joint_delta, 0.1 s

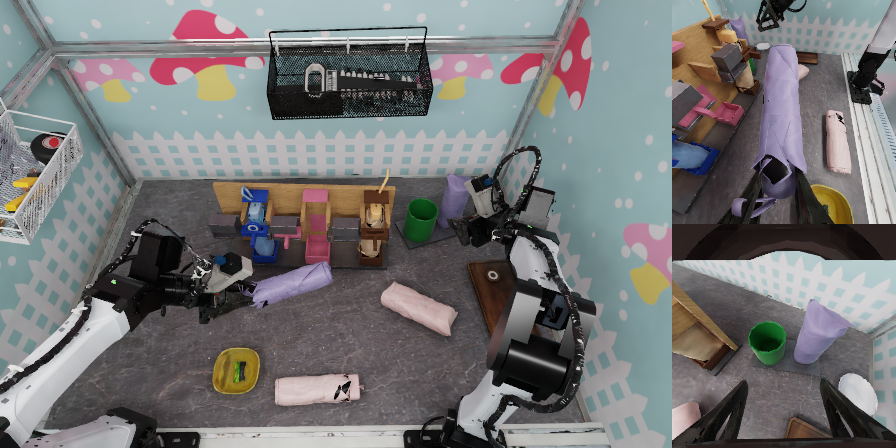R joints -23 97 70 -16 -39 -34, 454 -376 169, 75 36 -55, 46 -89 4, 78. L joints -18 67 51 -34 45 42, 242 99 196, 20 -82 -54, -97 -23 -1, 29. Camera -116 -70 882, 61 0 -79, -1 -100 0

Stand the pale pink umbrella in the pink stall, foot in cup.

R543382463277476370501 L500500500500500500471
